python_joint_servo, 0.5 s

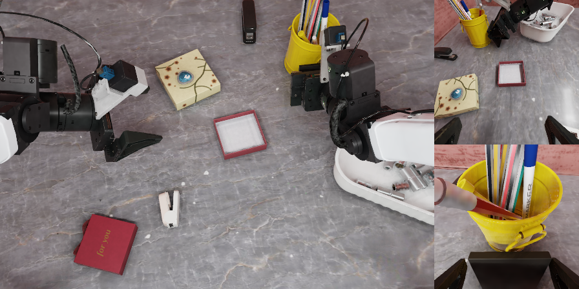R joints 20 108 51 25 10 8, 469 -171 63, 85 10 -52, 12 -99 0, 94. L joints -4 86 53 -20 52 52, 329 138 148, 28 -82 -50, -96 -28 -8, 93. Camera -7 10 710, 45 2 -90, 1 -100 -2
right.servo_j([0.341, 1.882, 0.885, 0.432, 0.177, 0.135])
right.gripper.move(0.094)
left.servo_j([-0.074, 1.501, 0.920, -0.355, 0.911, 0.913])
left.gripper.move(0.093)

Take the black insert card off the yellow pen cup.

right.gripper.move(0.070)
left.servo_j([-0.074, 1.499, 0.919, -0.353, 0.911, 0.913])
left.gripper.move(0.094)
